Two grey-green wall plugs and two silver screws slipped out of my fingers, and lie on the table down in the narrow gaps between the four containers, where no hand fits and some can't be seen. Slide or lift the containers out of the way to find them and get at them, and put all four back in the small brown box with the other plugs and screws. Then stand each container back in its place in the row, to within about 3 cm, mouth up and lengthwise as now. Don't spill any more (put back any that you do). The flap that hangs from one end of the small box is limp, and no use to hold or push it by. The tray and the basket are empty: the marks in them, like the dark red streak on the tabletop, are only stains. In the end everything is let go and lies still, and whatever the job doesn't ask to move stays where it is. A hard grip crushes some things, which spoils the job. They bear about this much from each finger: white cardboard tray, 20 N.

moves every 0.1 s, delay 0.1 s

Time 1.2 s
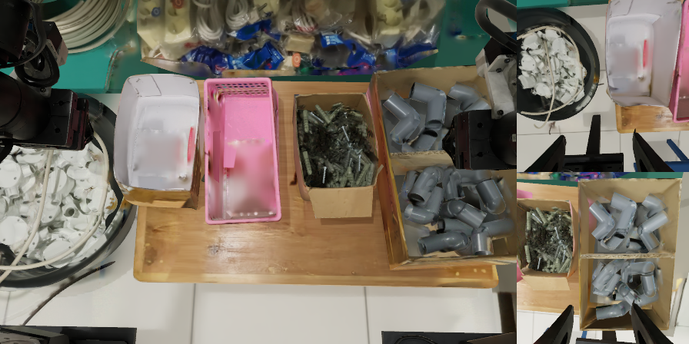C570 R566626305497592538600501506051 L435629309501597523600500495061

R472521501 L528529508492499501500
R482516501499503499500 L519522506494498501500
R483518501498503499500 L519522506494498501500
R479519503499503499500 L523523507494498501500
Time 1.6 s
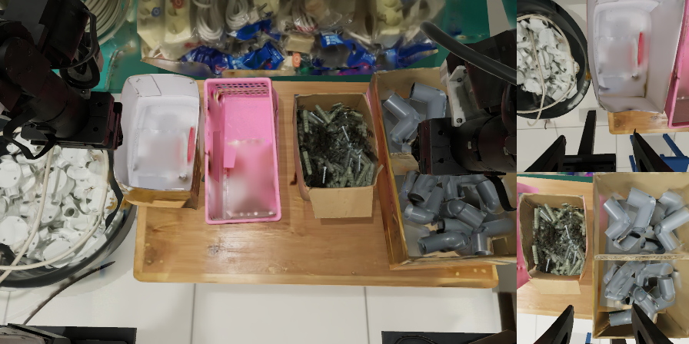C570 R558631305497593537600501506051 L442637311501599514600500494061

R474522502 L528527508493499501500
R482518500498503499500 L521520507495499500500
R492509500499503499500 L519513508497498499500
R499503501501503499500 L519509509499499498500
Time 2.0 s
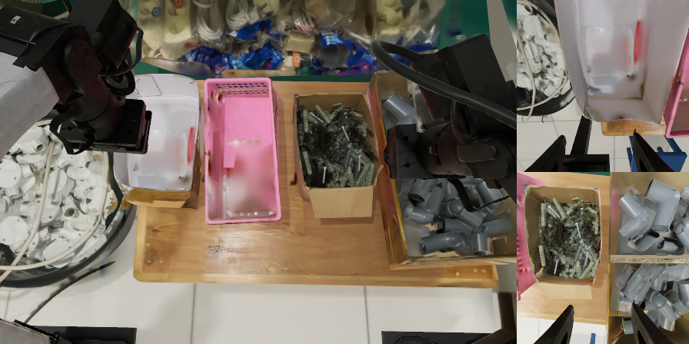C570 R551637305497594535600501506051 L449646311498600503600502494061

L520509510499499498500
L519507510499499498500
L517503510
L515501509501500497500
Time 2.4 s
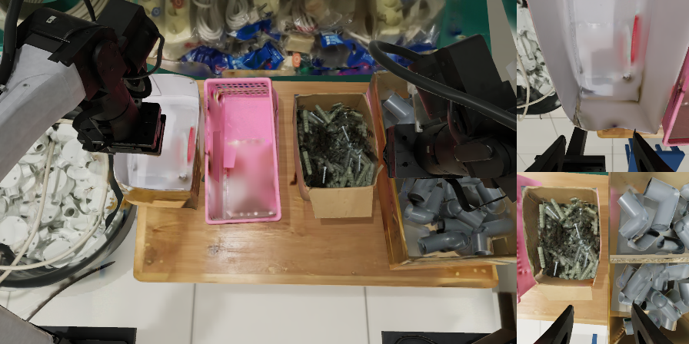C570 R551637305498593535600500505051 L453651312497600499600503495061

L514500509
L515501509501500497500
L515501509
L515501508500500498500
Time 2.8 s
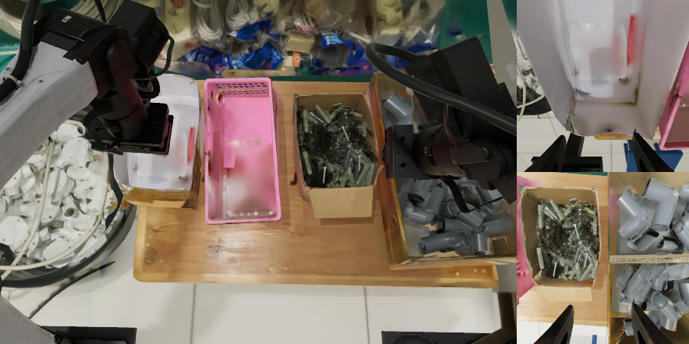C570 R551638305499593536600500504051 L455653313497600497600503494061

L512499508
L510497507502500498500
L508496506502499498500
L508495505502499498500
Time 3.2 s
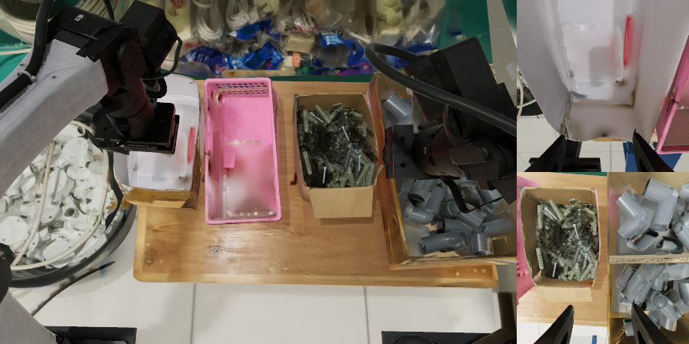C570 R551638305499593536600499504051 L456654313497600496600503494061

L507495506502500497500
L507495506502500497500
L506496504
L504498502
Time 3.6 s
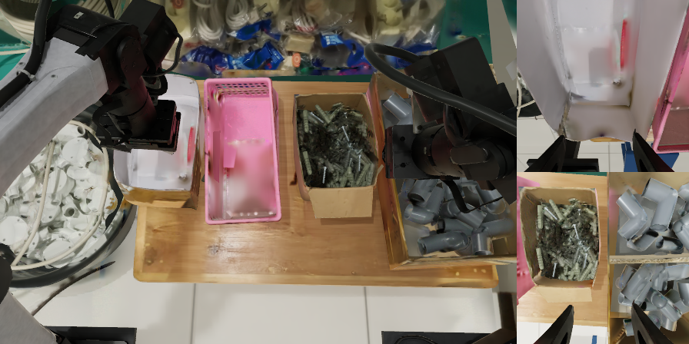C570 R551638305499593536600499504051 L457653314498600497600501495061

L503500501
hold
hold
hold
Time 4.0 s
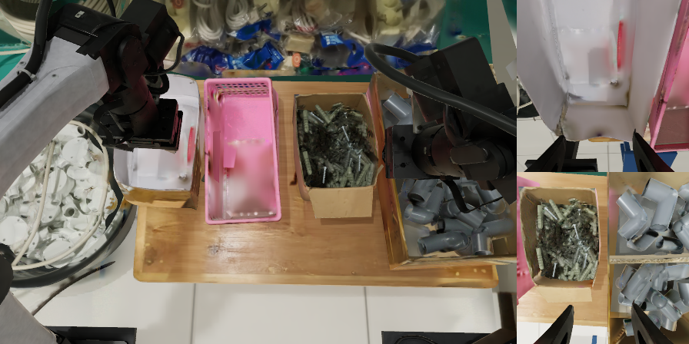C570 R551638305499593536600499504051 L458653315500600498600500495061

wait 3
R485503499497500501491 L499513498500500497493
R470507498494499502491 L498527496500501493493
R469508499494500502495 L494530489497501494500
R466507502493502503500 L491529482495502493500
R462505502492502505500 L492526484498502491500
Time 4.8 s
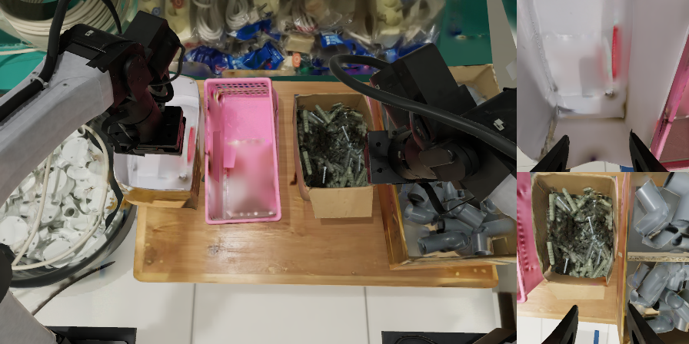C570 R542641304498595531600500507042 L459662316506600499600494495055

R456506502492502506500 L492528481498503490500
R455508499491502506500 L493517476498503493500
R454508498490502506500 L494507474498502496500
R454508499490502506500 L495500474499502498500
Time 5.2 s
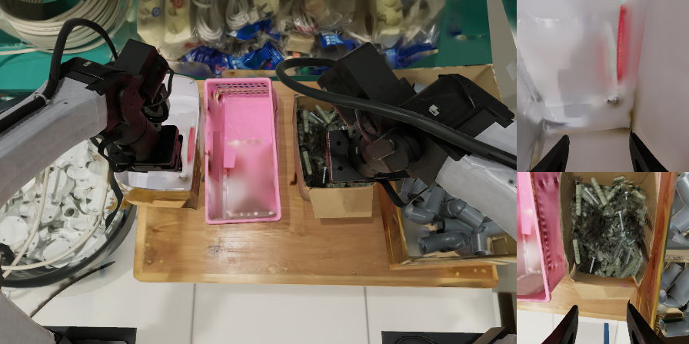C570 R529644303495597523600503508042 L458671311513599496599487495055

R453509499490502506500 L495497475
R453510498489502506500 L494498474
R453509498489501505500 L495498473
R452510498489501505500 L496499468
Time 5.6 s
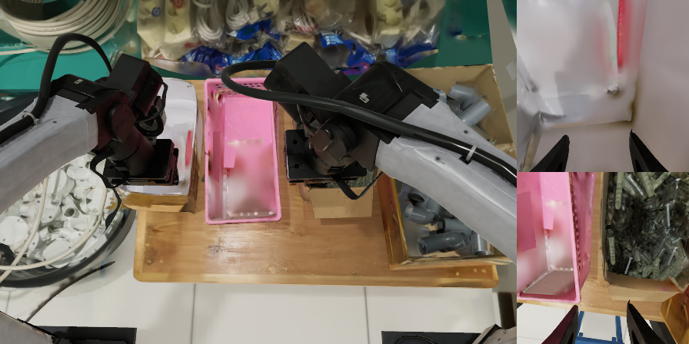C570 R516647303492599515600507508042 L457671306514599497599486494055

R452510497489501506500 L495499464
R454510497489501506500 L495499462
R458509496489501505500 L494499458
R460509497490501505500 L494500453
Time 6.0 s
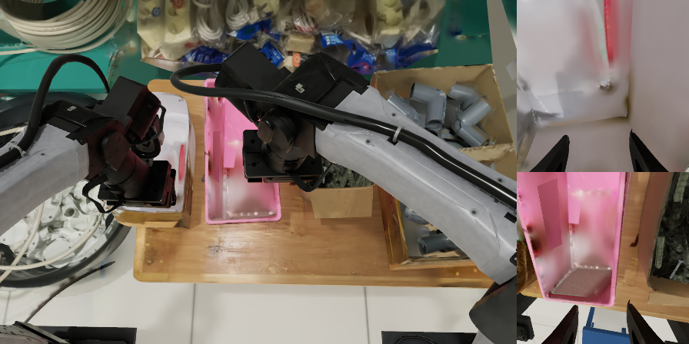C570 R501651302488599505599511507042 L456670295514599497599485492055

R470507497492501504500 L494501462
R482520496494502503500 L493501463
R491532495496502502500 L492503459
R497534494496501500500 L493503462
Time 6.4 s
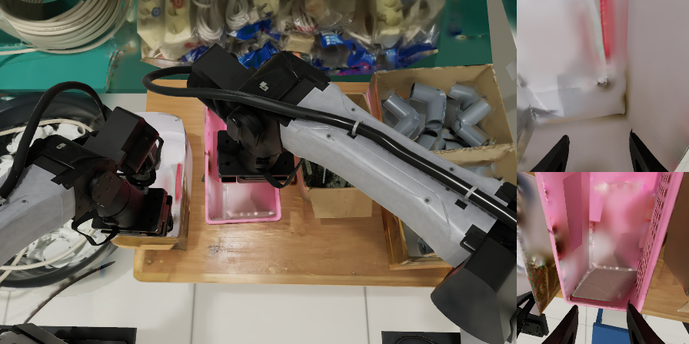C570 R494654302485599502599515507042 L456669285515599498599485492055

R501537488495501498500 L492503463
R499539489497500500500 L491504460498498501500
R500538488496500499500 L490505460498498502500
R503526480496500499500 L489504459498498502500
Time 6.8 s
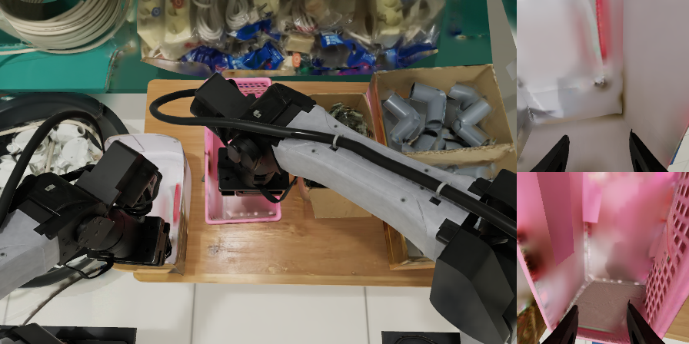C570 R494668300485599501599514506042 L457668274517599500598483491055

R501516475497501500500 L488506458498497503500
R502508468497501500500 L488506463498497503500
R500496469 L488506471498497503500
R499490466500502503500 L488507481498497503500
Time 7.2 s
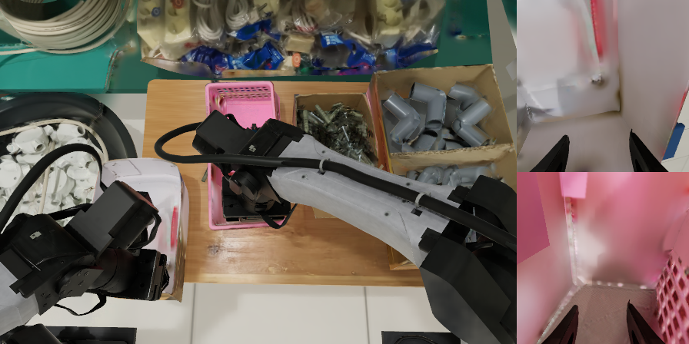C570 R495674291488599498599512507042 L457668264519598499598481490055

R500492462500502503500 L488508487498497504500
R501494471 L489508490498498504500
R502495470 L489503497498499504500
R502496467499503501500 L488497504498499504500
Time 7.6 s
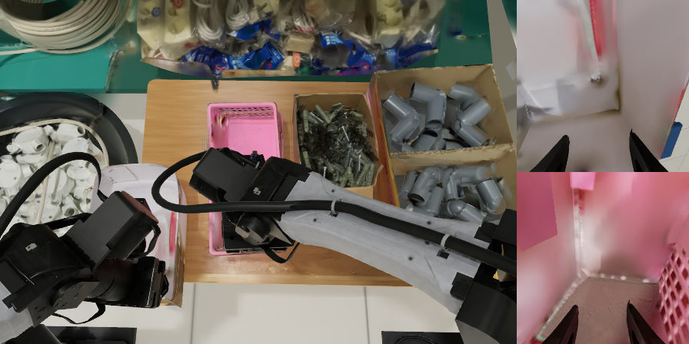C570 R495673281486599498599514508042 L457668263519598499598481492055

R502496470 L490496505499500504500
R501496471 L494481506
R502496473500503501500 L495468503
R503497472 L496464503
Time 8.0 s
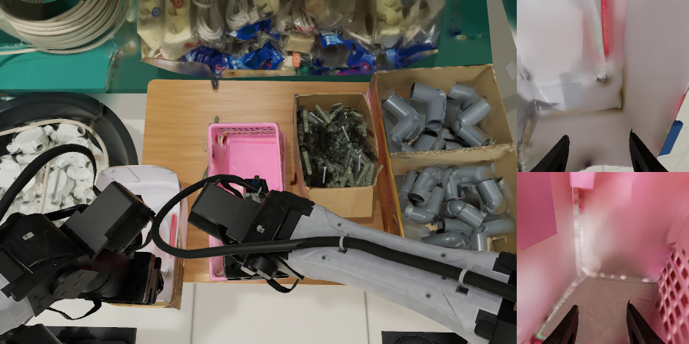C570 R496673269486599497599514507042 L455663263515599495599485494055

R503496470 L501468515503500501478
R503497469 L503473525503500502478
R503497471 L503478528503500503489
R503497475501503500500 L503489531502501504500
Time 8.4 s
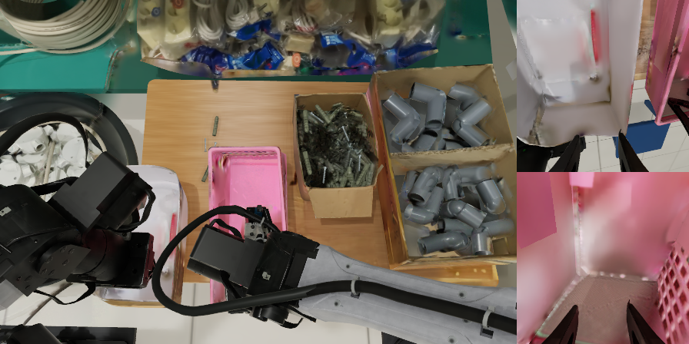C570 R497672257486599497599515508042 L458652270516599498599484495033

R503497478501504500500 L504496535503501505500
R503498478501503500500 L505501539502500505500
R502498483501503501500 L506501542504500505500
R502498488500503500500 L507499544505500505500
